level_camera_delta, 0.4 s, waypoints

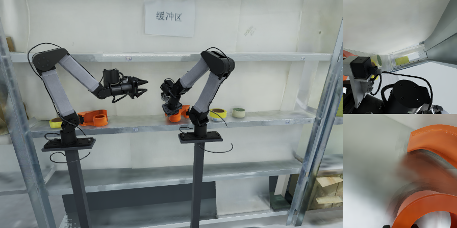R -7 385 1088, -16 77 62, 86 -20 46, 19. L -142 200 1029, 83 -1 56, 16 -95 -25, 45. Camera 435, 0 33 94, 100 0 0

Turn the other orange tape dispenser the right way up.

R497462496500500508481 L500500500500500500501
